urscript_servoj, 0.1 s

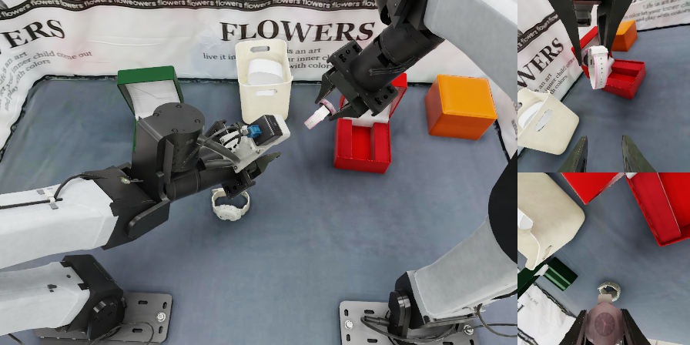R joints 9 91 77 -66 -26 52, 300 -106 163, 9 45 -89, -63 -67 -40, 32. L joints -40 63 18 23 11 26, 238 -14 138, 57 -73 -36, -81 -46 -35, 33. Camera -84 -15 607, 50 3 -86, 4 -100 -1
servoj([0.1641, 1.5869, 1.3423, -1.1488, -0.4473, 0.9074]) # right
rq_move(167) # right
servoj([-0.7038, 1.1064, 0.3201, 0.4033, 0.1845, 0.4616]) # left
rq_move(163) # left

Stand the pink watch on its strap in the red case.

servoj([0.1890, 1.5235, 1.2580, -1.0535, -0.2807, 0.8194]) # right
rq_move(180) # right
servoj([-0.6649, 1.0732, 0.4434, 0.0872, 0.2234, 0.5494]) # left
rq_move(165) # left
